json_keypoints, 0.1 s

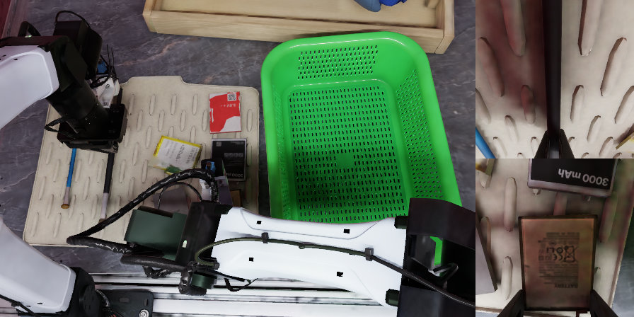R 127 92 22, 27 2 -96, 13 -99 1, 60. L 278 303 24, -9 0 -100, 0 -100 0, 10. Camera 7 11 705, 34 9 -94, 3 -100 -8
{"right": {"points": [94.5, 89.4, 136.9, 122.3, 131.7, 21.0, 132.3, 52.2, 22.1]}, "left": {"points": [288.9, 303.1, 143.5, 278.0, 287.8, 24.0, 278.0, 317.7, 23.9]}}

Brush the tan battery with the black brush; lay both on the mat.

{"right": {"points": [94.5, 89.4, 136.9, 123.0, 126.1, 21.0, 131.6, 57.7, 22.0]}, "left": {"points": [286.6, 304.4, 143.0, 272.9, 293.7, 23.9, 273.0, 313.7, 23.8]}}
